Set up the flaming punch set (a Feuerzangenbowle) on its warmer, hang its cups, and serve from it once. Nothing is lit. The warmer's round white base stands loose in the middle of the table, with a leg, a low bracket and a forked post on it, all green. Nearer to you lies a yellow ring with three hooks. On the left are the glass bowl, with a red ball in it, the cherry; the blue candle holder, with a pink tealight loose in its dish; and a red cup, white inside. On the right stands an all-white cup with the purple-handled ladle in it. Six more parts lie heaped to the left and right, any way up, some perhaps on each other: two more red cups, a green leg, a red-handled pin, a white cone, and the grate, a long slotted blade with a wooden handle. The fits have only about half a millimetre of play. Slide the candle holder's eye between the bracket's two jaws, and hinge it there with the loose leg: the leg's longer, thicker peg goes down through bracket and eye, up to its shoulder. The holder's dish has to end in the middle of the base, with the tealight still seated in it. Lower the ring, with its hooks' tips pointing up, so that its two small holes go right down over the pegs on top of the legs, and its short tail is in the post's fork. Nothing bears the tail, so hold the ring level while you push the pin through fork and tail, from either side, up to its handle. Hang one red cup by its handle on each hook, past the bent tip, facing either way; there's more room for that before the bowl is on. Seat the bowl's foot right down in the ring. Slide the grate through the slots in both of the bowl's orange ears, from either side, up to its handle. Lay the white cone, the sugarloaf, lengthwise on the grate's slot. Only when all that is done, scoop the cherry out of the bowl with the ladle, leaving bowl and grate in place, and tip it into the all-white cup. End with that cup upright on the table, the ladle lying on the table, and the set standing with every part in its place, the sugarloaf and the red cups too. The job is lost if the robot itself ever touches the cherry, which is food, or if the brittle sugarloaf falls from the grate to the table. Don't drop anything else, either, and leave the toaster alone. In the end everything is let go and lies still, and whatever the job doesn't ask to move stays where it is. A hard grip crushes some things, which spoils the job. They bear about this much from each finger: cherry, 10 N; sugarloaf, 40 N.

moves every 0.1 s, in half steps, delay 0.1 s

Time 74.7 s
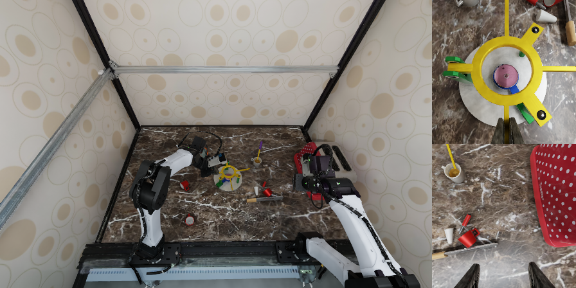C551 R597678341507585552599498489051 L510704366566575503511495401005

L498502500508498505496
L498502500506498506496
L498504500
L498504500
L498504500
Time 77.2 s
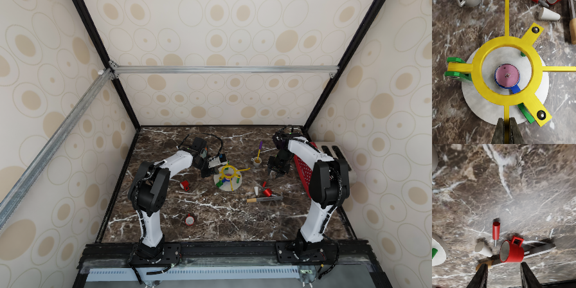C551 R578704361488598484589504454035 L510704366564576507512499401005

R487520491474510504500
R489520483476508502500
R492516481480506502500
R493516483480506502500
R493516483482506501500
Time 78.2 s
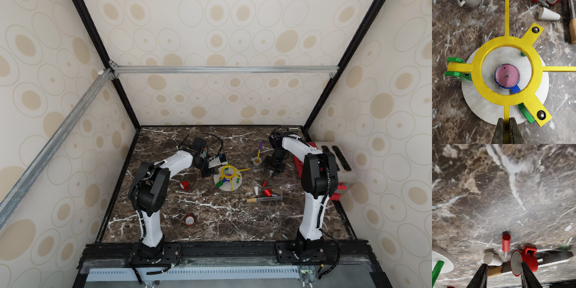C551 R575710364484596475586501449035 L510704366564576507512499401005

R494502480488502501500
R494502480488502501500
R494504480488502499500
R496504480488500499500
R497502484490500499500
R499500490494500500500
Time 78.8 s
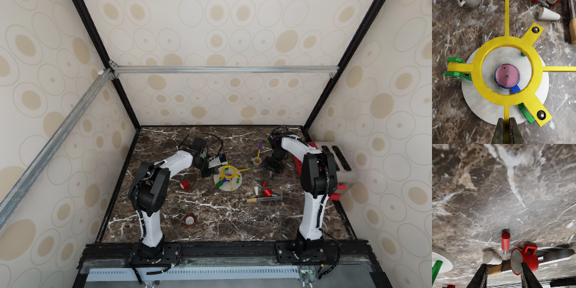C551 R575711362484595472585500448035 L510704366564576507512499401005

R500498494
hold
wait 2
R496518498
R492532499504500500500
R490542497
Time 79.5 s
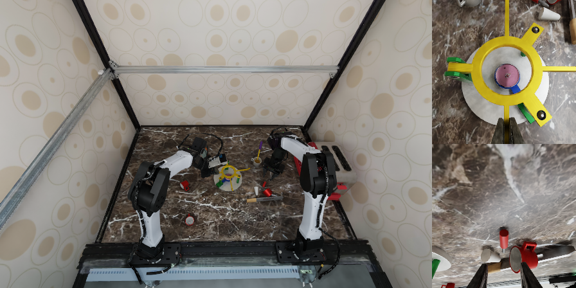C551 R574711361483594470585499448035 L510704366564576507512499401005

R490544497
R490538501
R492534501
R494530500
R496526500502502502500
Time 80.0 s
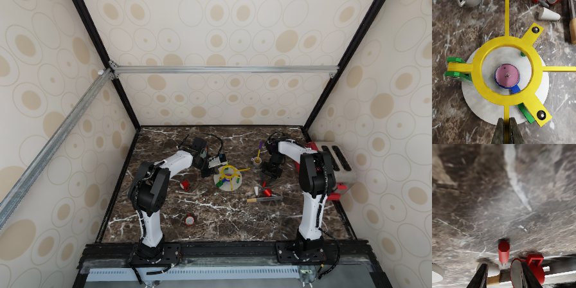C551 R573717359484594470585498448035 L510704366564576507512499401005

R496524498
R496524496
R497524492500500500500
R498520496
R498514500
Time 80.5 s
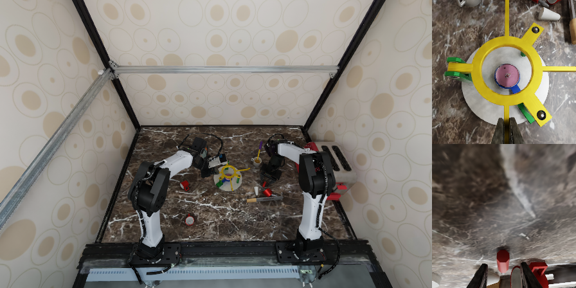C551 R572720358483594470585498448035 L510704366564576507512499401005

R498514502
R500512500
R500512500
R500512500
R500508500
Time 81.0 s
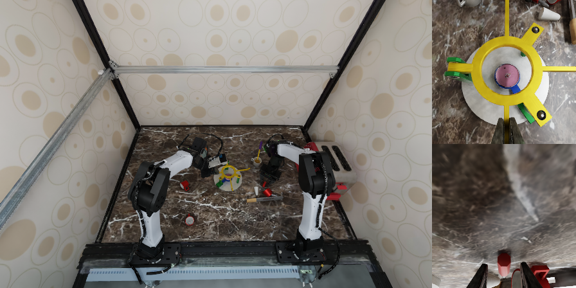C551 R572721358483594470585499448035 L510704366564576507512499401005

R500504500
hold
hold
hold
R500500500500500500473
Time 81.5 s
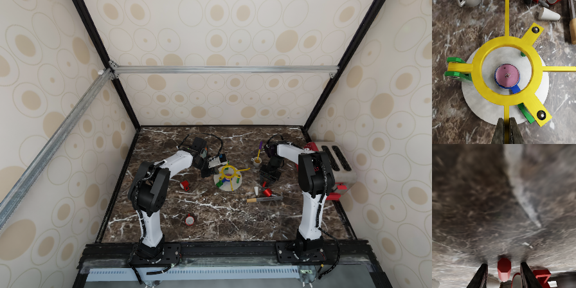C551 R572722358483594470585499448035 L510704366564576507512499401005

R500500500500500500473
R500498500500500500488
R500500500
hold
hold
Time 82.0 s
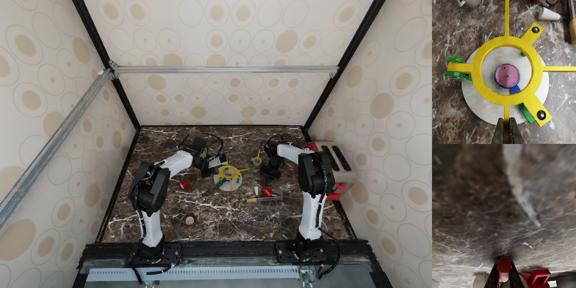C551 R572722358483594470585499448011 L510704366564576507512499401005

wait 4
R501472490494500498500 L498500500
R502444478488502497500 L498500502
R504426470486504497500 L498500502
R502404480490514497500
R503390490496524498500
R500384500502530500500
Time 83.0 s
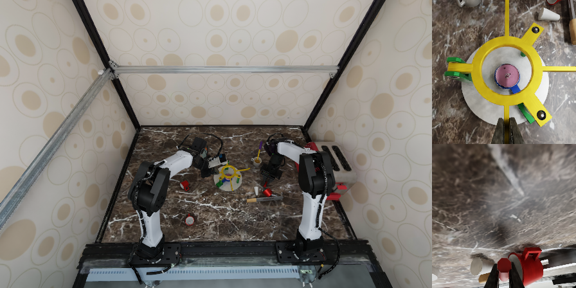C551 R572715355484592465584494445011 L510704366565576507512498401005

R493382509504538500500
R487386511502546500500
R489410509500538500500
R476426520502542502500
R462434531502544502500
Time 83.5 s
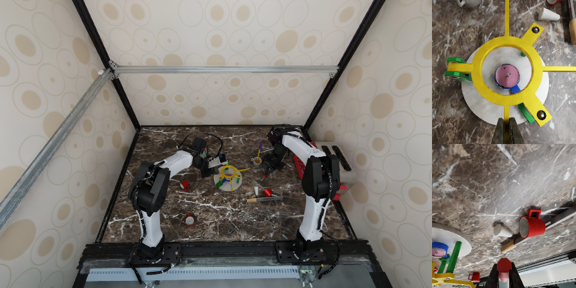C551 R570699360478593472570495429011 L510704366565576507512498401005

R464446529504536502500
R455458538502538502500
R451476538496544502500
R440484553496550502500
R434488557498554502500
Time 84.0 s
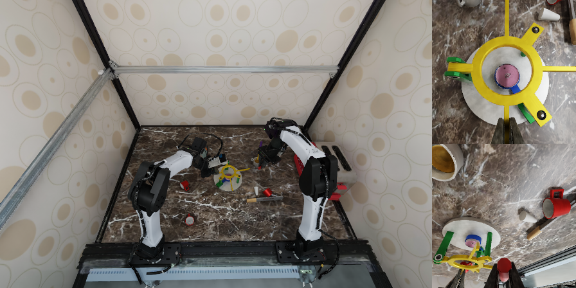C551 R561692367472594481552498415011 L510704366565576507512498401005

R431492564500556502500
R431494568502556502500
R452494554502544502500
R454500556504536504500
R453506560508532505500
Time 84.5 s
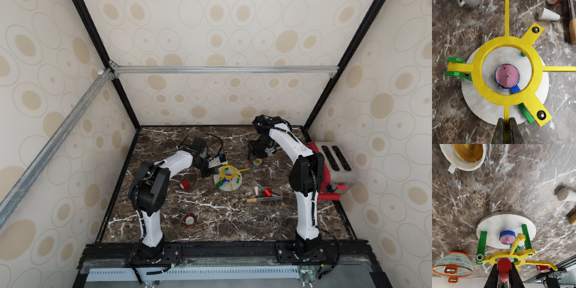C551 R550692377469594488528497404011 L510704366565576507512498401005

R453506562511526507500
R459526545508520505500
R474536532508514503500
R484534523506510504500
R489534515504508502500
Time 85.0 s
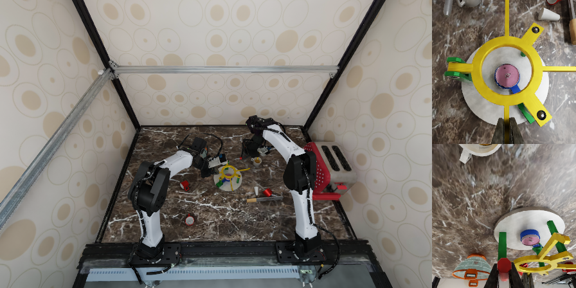C551 R542698384466594494514499401011 L510704366565576507512498401005

R489526513504506502500
R489526507
R491516507
R489508507
R485500507504502500500
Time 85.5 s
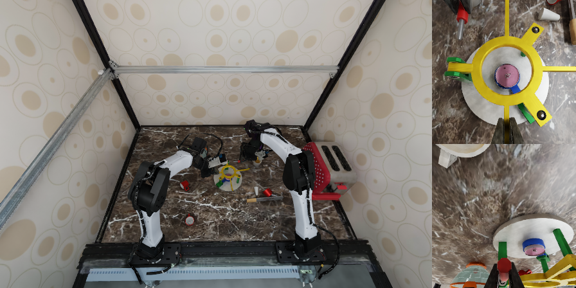C551 R541704383466594494511498401011 L510704366565576507512498401005

R482500505
R486500505
R487500507
R487498511504500500500
R489496513
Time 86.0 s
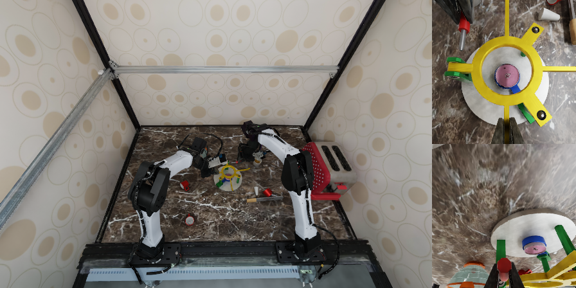C551 R538704382466594494511498401011 L510704366565576507512498401005

R493496513
R499494512
R501492512
R501492512
R501492512
R501492512
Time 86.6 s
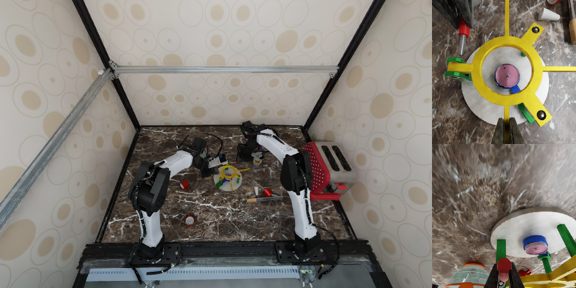C551 R536705383466594494512498401011 L510704366565576507512498401005

R501496508
R500498506
R502502504
hold
hold
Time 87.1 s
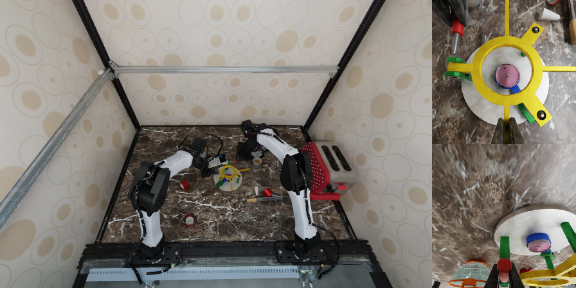C551 R536704384465594495512499401011 L510704366565576507512498401005

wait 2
R500502500 L498500502
R498502500 L498502502
R496502498
R492502499
R490502497
R488502497
R486502497
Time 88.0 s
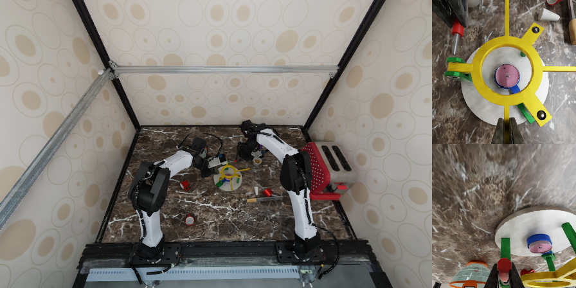C551 R536704384466594495511499401011 L510704366565576507512498401005

R484500497
R482500495
R482498495
R486498497
R486498497
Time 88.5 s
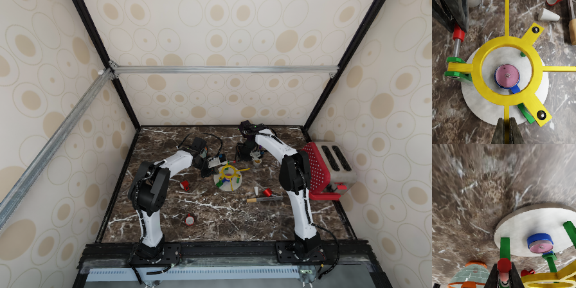C551 R535705384466594495511499401011 L510704366565576507512498401005

R486498497
R486498497
R486498497
R488498497
R488498497
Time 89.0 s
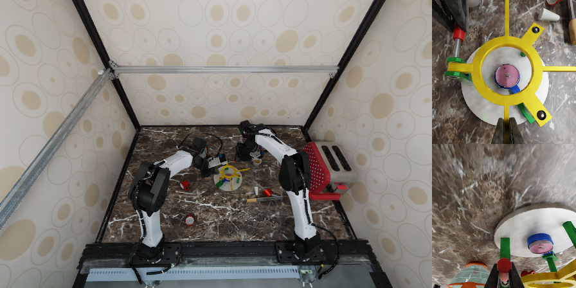C551 R535705384467594496510499401011 L510704366565576507512498401005

R490500497
R490500497
R490500497
R494500498
R504500502
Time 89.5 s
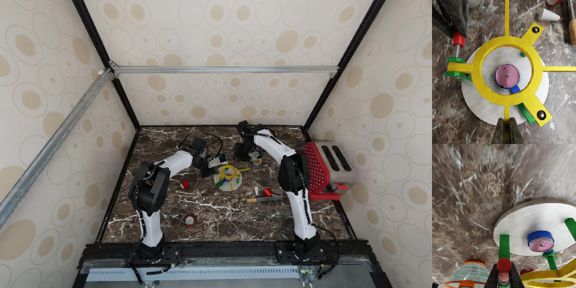C551 R533704383467594496512500401011 L510704366565576507512498401005

R504500500
R504500500
R504500500
R504500500
R504500500
R504500502
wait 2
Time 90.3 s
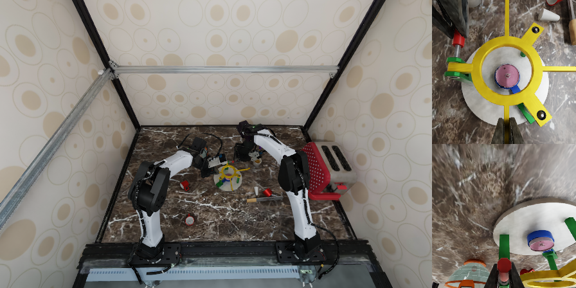C551 R533704383466594495511499401011 L510704366565576507512498401005

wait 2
R498498500 L500500500
R492498501 L504498500502502500496
R488498499500500502500 L504498500
R484498499 L504496502
R478496498500500504500 L504496502504502500496
R474496496 L506494502
R469496494500498506500 L508494501504504498496
R465496495500498506500 L508492501506504498496
R459494493500496506500 L510492501506504498496
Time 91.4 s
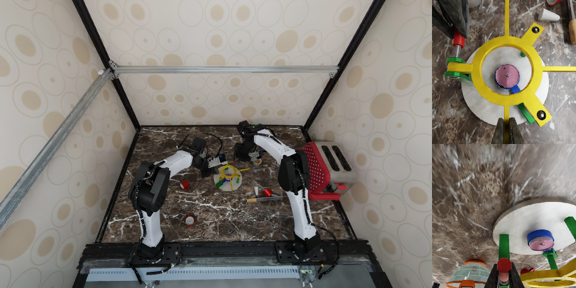C551 R533705383465594495511499401011 L510704366565576507512498401005

R455494494500496506500 L510492501506504498496
R451494492501496508500 L510492501506504498496
R447494492503496508500 L510492501506504498496
R447494492505494508500 L510492501506504498496
R449494494505494510500 L508492501506504498496
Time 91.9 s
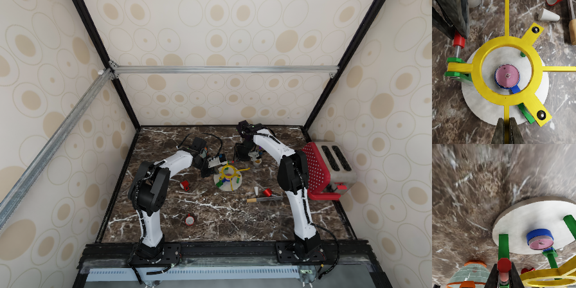C551 R532704383466594494509497400011 L510704366565576507512498401005

R449494494505494510500 L510492501506504498496
R449494494503492510500 L510492501506504498496
R449494494505492510500 L510492501506504498496
R449494494505492510500 L510492501506504498496
R451494494505494512500 L510492501506504498496
R461494495503494510500 L510492501506504498496
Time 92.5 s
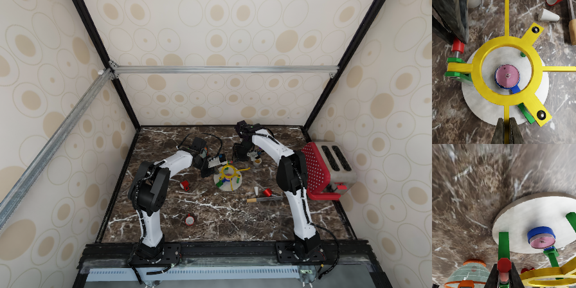C551 R530704383466594495511499401011 L510704366565576507512498401005

R482494495498498506500 L510492501506504498496
R482494495499498508500 L510492501506504498496
R482494495499498508500 L510492501506504498496
R482494495499498508500 L510492501506504498496
R484494495498498506500 L510492501506504498496
R484494495498498506500 L510492501506504498496
R484494495498498506500 L510492501506504498496
R484494495498498506500 L510492501506504498496
R484494495498498506500 L510492501506504498496
R484494495498498506500 L510492501506504498496
R496498500500500504500 L502496502504500500496
R510500505500502500500 L494500502500498502496
R510500503 L496500502
R510500503 L496500502
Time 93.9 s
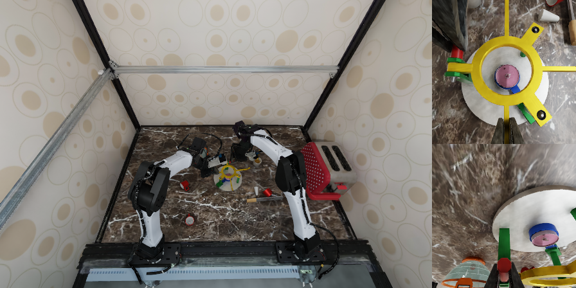C551 R528705383466594495511499401011 L510704366566575507512498401005

R510500503500502500514
R510500503500502500514
R514502503500502498509
R536508503499506488500
R538510501497506488500
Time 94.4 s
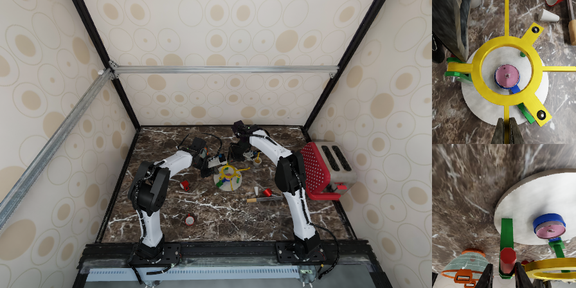C551 R524703383460592496513501401024 L510704366566575507512498401005

R536508501497504488500
R538490493495504486500
R541476483491502485500
R530452494497500490500 L498498504502498502514
R519436509506500496500 L500498504502498502514
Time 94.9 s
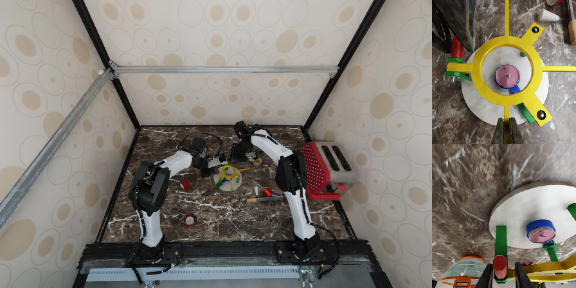C551 R528703382463593493511497401024 L509704366565575507512498401006

R513452509506500498500 L500496502502500500511
R514478503 L499466492500502494500
R514494497500498494500 L497446486499504492500
R512496499502498494500 L499442484497506492500
R508496501 L504430496505506490500
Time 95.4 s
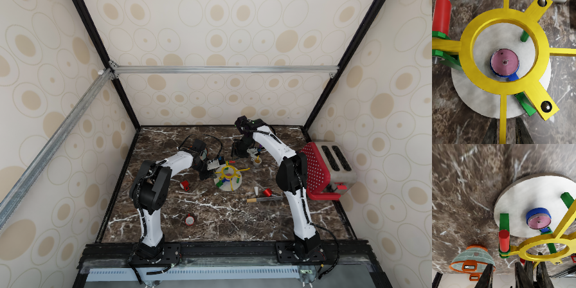C551 R529696383463593494510498401024 L506709364559581503514494401017

R508496503 L507420509511504487500
R506494504 L507420511513504485500
R504496502 L507420511513502485500
L507422513513502485500
L509420515515502485500
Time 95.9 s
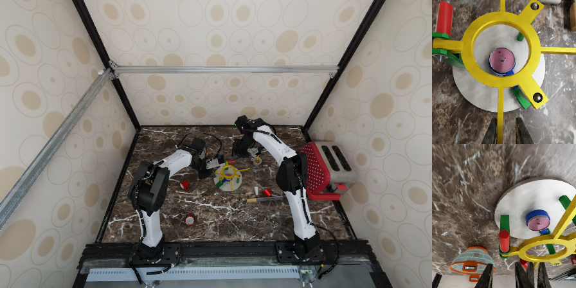C551 R530696383465593495511499401024 L505706363559581503514493401017

L509420517515504483500
L509424515515504483500
L511430515515504485500
L513434513515504485500
L515434511513504485500
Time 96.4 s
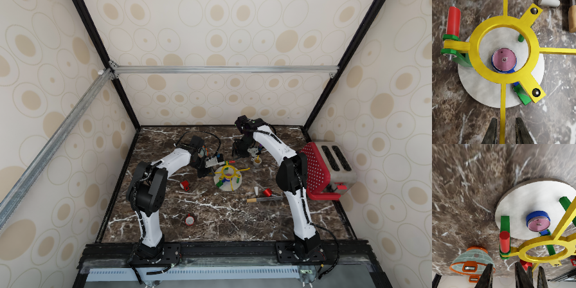C551 R530696383465594496511500401024 L504703364559581503514494401017

L515434513515504485500
L515436513515504483500
L515442511513504485500
L511464507507502489500
L506486504502502494500
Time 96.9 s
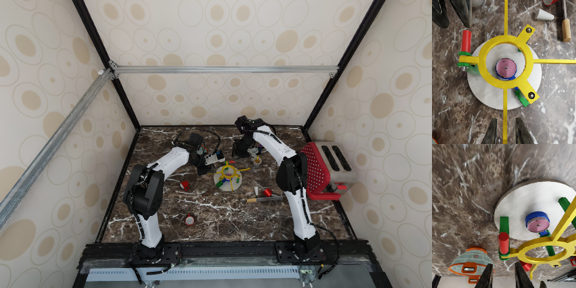C551 R530696383465594495511499401024 L506696365563578507513499401017

R498496502 L502504500
R500496502 L500506500
R498496502 L500508500
R498496502 L500508500
R498496502 L500508500
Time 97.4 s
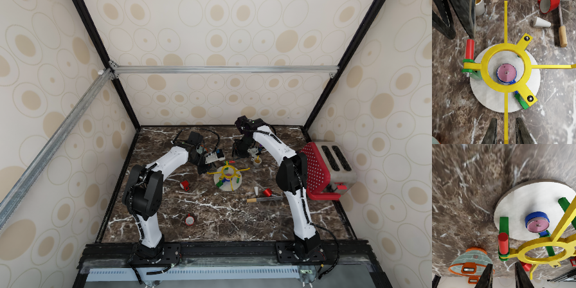C551 R530696383465594495511499401024 L506694365565576507512499401017

R500496502 L500508500
R498496502 L500508500
R498496502 L500508500
R498496502 L500508500
R500496502 L500508500
L500508500
L500506500
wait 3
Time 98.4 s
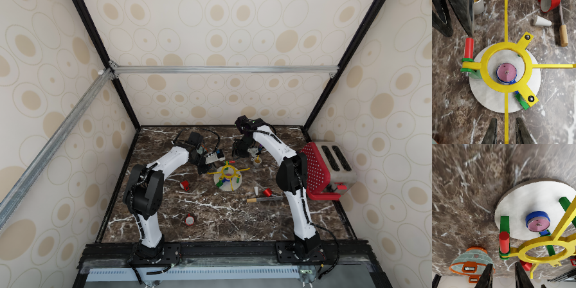C551 R530696383465594495511499401024 L506695366564576507512498401017

L487488483492486507540
L475476466487472513540
L463470443481460518527
L452464426481452520507
L454470421479450520500
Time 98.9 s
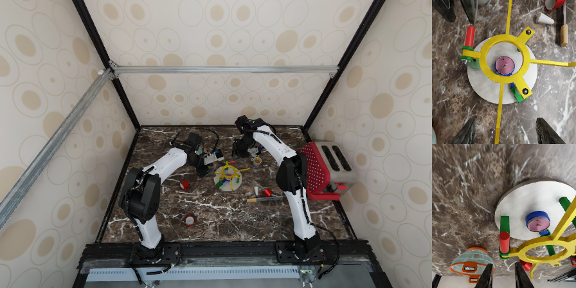C551 R530696383465594495511499401024 L503693362560579510524494403062

L452482426478450522500
L452494432476448522500
L450502432476448524500
L450504432478446524500
L451502436480446524500
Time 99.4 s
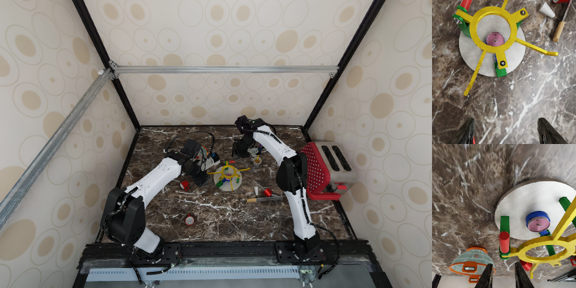C551 R530696383465594495511499401024 L497688349548586515550487414063

L451506438480446524500
L451510438480446522500
L451516438480446522500
L451518438480446524500
L451518440482446524500
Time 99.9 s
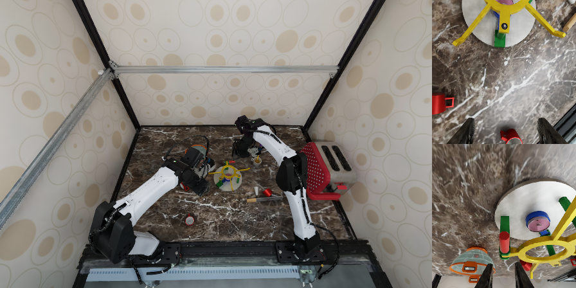C551 R530696383465594495511499401024 L492689337534593515573484434063

L451520442482446524500
L449524440482446524500
L449526442482446524500
L449530440482446524500
L449532440484446523500
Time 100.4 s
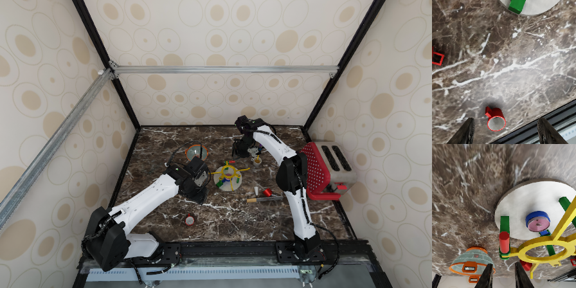C551 R530696383465594495511499401024 L487693327520597511590486459063

L449534440484448523500
L451534440486452521500
L458524455491464519500
L461522461493470517500
L463520465495476514500
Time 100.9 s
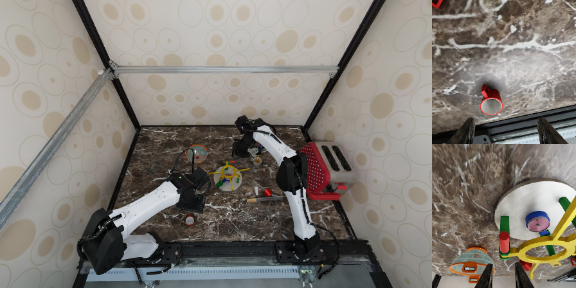C551 R530696383465594495511499401024 L483699317510599504598491483063

L461522465495478514500
L466516471497484514500
L468514476499486514500
L470516480499490512500
L468518480499492512500
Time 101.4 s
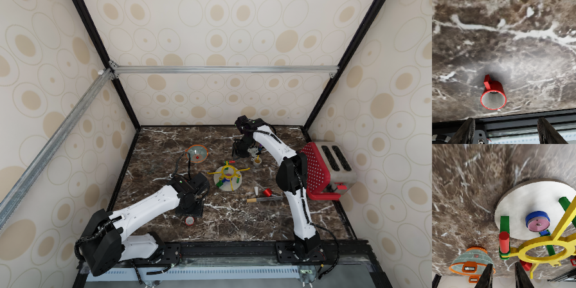C551 R530696383465594495511499401024 L481702313506600500600494493063

L471516484501494512500
L475516486501494510500
L477514486503494510500
L477510490503496508500
L479506494505498508500
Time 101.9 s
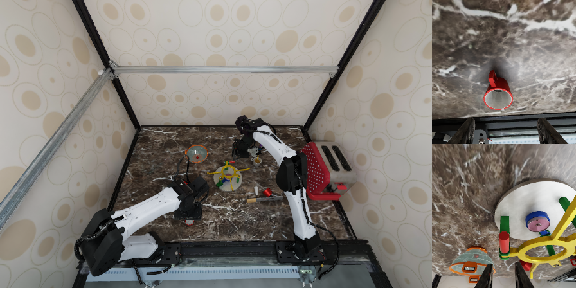C551 R530696383465594495511499401024 L479705310504600498600496496063

L480502496505498508500
L480502496505498508500
L480502496503498508500
L480502496503498508500
L482502495503498508500
